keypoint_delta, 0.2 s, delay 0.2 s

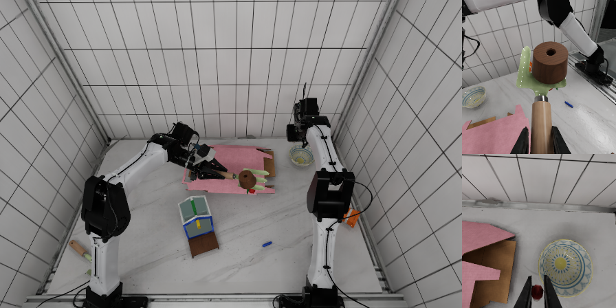R 257 716 723, -2 79 61, 100 -1 5, 11. L -39 649 479, 93 25 -26, -30 12 -95, 23. Camera 898, -1 75 66, 100 1 0

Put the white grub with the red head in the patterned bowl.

R536551512524506496515506489 L500500500506497521493502479
